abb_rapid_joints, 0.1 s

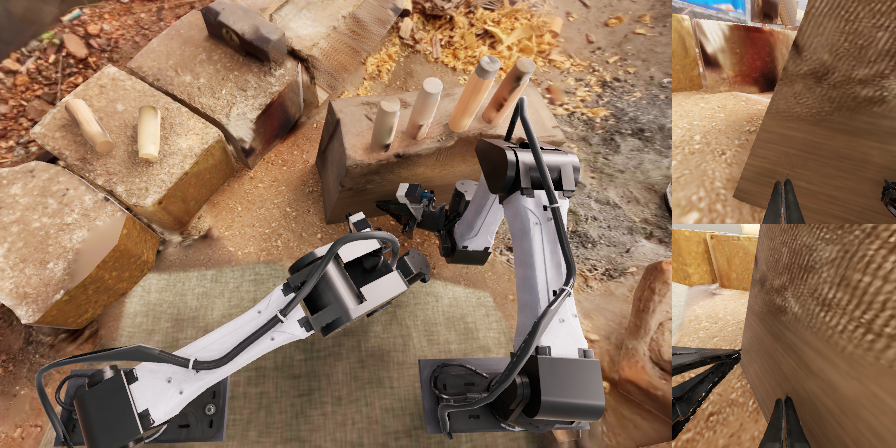R joints -5 175 64 81 -69 -31, 383 -124 54, 40 90 -17, 92 -39 6, 0. L joints -61 178 92 42 -81 -49, 353 -52 48, 92 37 -9, 38 -92 10, 0. Camera 53 -4 784, 37 -2 -93, -3 -100 1
T_ROB_R: MoveAbsJ [-4.7,175.3,64.3,81.0,-68.6,-31.2], vmax, fine, tool0;
T_ROB_R: g_MoveTo 0.0;
T_ROB_L: MoveAbsJ [-61.4,178.4,91.9,42.3,-81.3,-48.9], vmax, fine, tool0;
T_ROB_L: g_MoveTo 0.0;

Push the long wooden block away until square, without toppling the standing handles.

T_ROB_R: MoveAbsJ [-4.6,178.7,65.9,81.0,-65.1,-28.2], vmax, fine, tool0;
T_ROB_L: MoveAbsJ [-59.6,180.6,87.9,60.0,-71.1,-30.4], vmax, fine, tool0;
